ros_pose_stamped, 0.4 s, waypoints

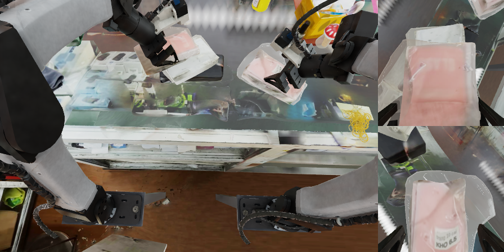R 407 -249 74, 48 45 -75, 80 -58 16, 93. L 430 73 117, 22 -49 -85, -89 -45 3, 90. Camera 55 1 565, 31 2 -95, 3 -100 -1
right_pose: {position: {x: 0.4067, y: -0.2490, z: 0.0743}, orientation: {x: -0.820, y: -0.449, z: -0.344, w: 0.088}}
right_gripper: {position: 0.0929}
left_pose: {position: {x: 0.4302, y: 0.0730, z: 0.1168}, orientation: {x: 0.821, y: -0.499, z: 0.228, w: 0.158}}
left_gripper: {position: 0.0903}

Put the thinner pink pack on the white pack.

right_pose: {position: {x: 0.4067, y: -0.2490, z: 0.0744}, orientation: {x: -0.820, y: -0.450, z: -0.343, w: 0.088}}
right_gripper: {position: 0.0932}
left_pose: {position: {x: 0.4627, y: 0.0364, z: 0.1086}, orientation: {x: 0.839, y: -0.461, z: 0.250, w: 0.146}}
left_gripper: {position: 0.0725}
